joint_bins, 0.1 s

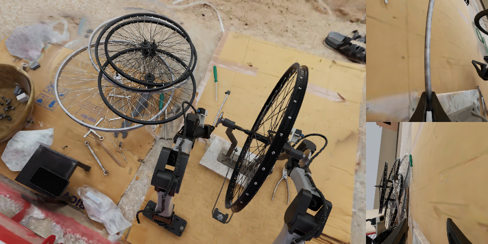R joints 1 137 91 14 -48 48, 583 -76 74, 55 75 -36, 2 -44 -90, 51. L joints 11 112 57 15 36 -23, 478 200 72, 71 -46 -53, -2 -77 64, 9. Camera 52 143 1040, 36 19 -91, 47 -88 0

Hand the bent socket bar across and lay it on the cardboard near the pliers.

130 134 131 143 124 145 139 126 135 134 136 134 115 0
